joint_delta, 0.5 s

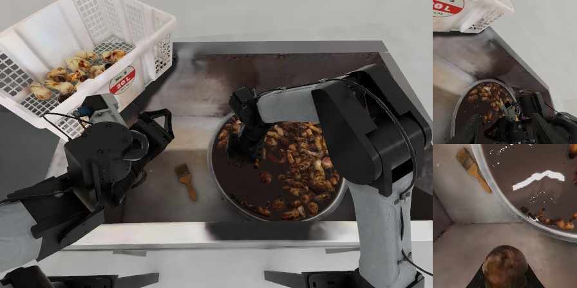R joints 27 135 82 -40 -17 36, 329 -76 -84, -16 25 -95, -19 -96 -22, 32. L joints -42 72 29 19 -24 -63, 318 105 158, 90 -26 -36, 11 -66 74, 57. Camera 56 -4 552, 47 -2 -88, -2 -100 1

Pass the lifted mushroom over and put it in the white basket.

R479495689346361541499 L378699456772378423501
